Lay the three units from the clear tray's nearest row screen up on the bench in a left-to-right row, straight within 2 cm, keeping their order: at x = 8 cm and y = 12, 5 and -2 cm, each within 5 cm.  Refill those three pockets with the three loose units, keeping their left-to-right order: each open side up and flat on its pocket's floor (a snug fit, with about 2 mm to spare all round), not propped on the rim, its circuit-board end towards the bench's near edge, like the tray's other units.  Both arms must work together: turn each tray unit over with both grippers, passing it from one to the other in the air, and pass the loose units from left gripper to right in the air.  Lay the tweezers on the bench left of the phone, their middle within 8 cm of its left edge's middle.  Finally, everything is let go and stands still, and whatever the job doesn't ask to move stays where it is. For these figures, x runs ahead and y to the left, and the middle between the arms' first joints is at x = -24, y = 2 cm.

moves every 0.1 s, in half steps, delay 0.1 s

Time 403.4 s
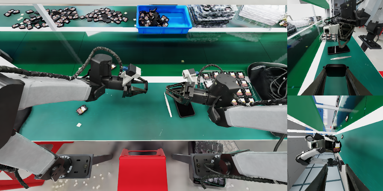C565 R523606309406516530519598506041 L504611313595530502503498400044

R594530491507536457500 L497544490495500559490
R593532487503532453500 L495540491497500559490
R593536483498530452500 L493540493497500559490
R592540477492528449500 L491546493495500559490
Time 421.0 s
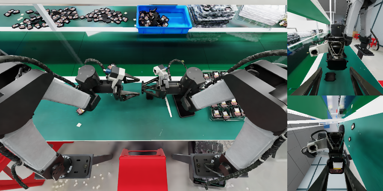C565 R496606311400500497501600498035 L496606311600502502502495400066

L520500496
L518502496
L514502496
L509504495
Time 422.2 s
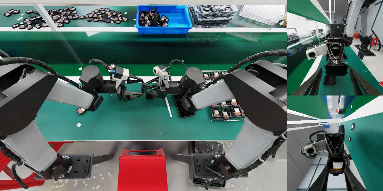C565 R496606311400501497501600498035 L499606310600502501501496400066

hold
L500500500500500500462
R500502500 L500500500500500500462
L500500500500500500460
L500500500500500500460
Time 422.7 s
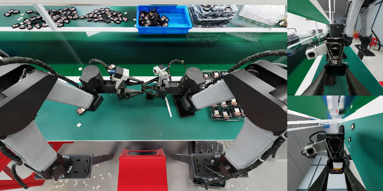C565 R496606311400501497501600498035 L499606310600502501501496400045

L500498500500500500460
L500498500500500500460
R500500500500500500514
R500500500500500500514
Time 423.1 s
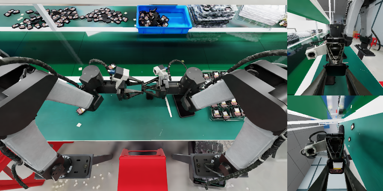C565 R496607311400501497501600497035 L499606310600502501501496400045

R510500501500500500513
R518500500
R534498500
R546496501
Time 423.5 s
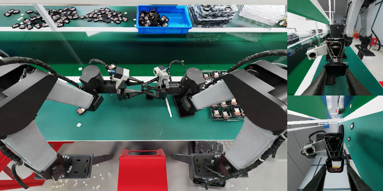C565 R497607311400501497501600497047 L499606310600502501501496400044

R552494498506506497500 L500502500501500506490
R552490494511514493500 L498506502499500512490
R557486489517524486500 L496510502501500522490
R568482494522532479500 L494510503503500530490
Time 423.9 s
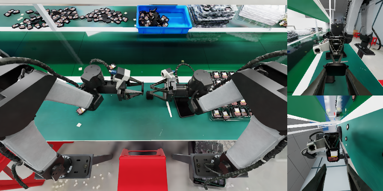C565 R505610311400504501504600493047 L499608310600505501501494400044

R576492499523540475500 L494518503503500540490
R581504503521542471500 L490534499500500548490
R581516501516542468500 L487550495494500555490
R583518501512542464500 L483558488493500559490
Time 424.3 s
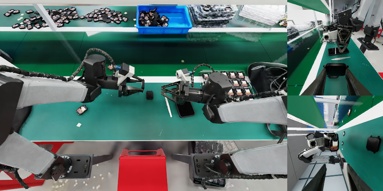C565 R518607309403514522515599504047 L499608313597523503503499400044

R586520498512540460500 L482560482493502559490
R588522496507538459500 L480554480493502559490
R590528492503534455500 L478546482495502559490
R589534488498532452500 L478540486495502559490
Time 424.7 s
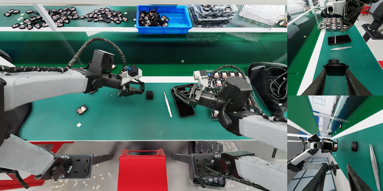C565 R531606309414526543532594508047 L499616314587549502504498400044

R590536482494528450500 L476542487495502559490
R588534480492526449500 L474546487495500559490
R590528482490522447500 L472556487491500559490
R591518484490518445500 L470560487489498562490
